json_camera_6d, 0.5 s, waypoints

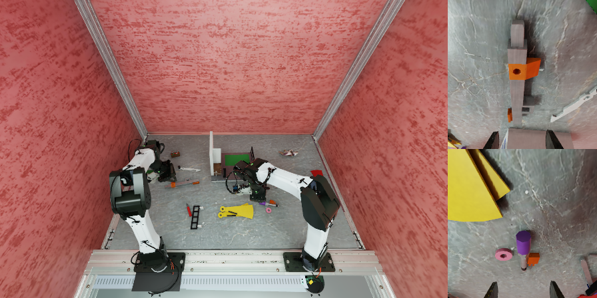R 174 229 867, 28 59 76, 17 -81 57, 45. L -255 147 936, 35 53 77, -23 -75 62, 39. Camera 892, 1 -64 -77
{"right": {"position": [0.174, 0.229, 0.867], "rotation": [-0.946, 0.030, 0.323, 0.169, -0.805, 0.569], "gripper": 0.045}, "left": {"position": [-0.255, 0.147, 0.936], "rotation": [-0.908, 0.393, 0.144, -0.229, -0.754, 0.615], "gripper": 0.039}}

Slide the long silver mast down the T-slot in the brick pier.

{"right": {"position": [0.186, 0.251, 0.905], "rotation": [-0.954, 0.088, 0.285, 0.159, -0.657, 0.737], "gripper": 0.043}, "left": {"position": [-0.243, 0.178, 0.968], "rotation": [-0.909, 0.389, 0.146, -0.220, -0.748, 0.626], "gripper": 0.038}}
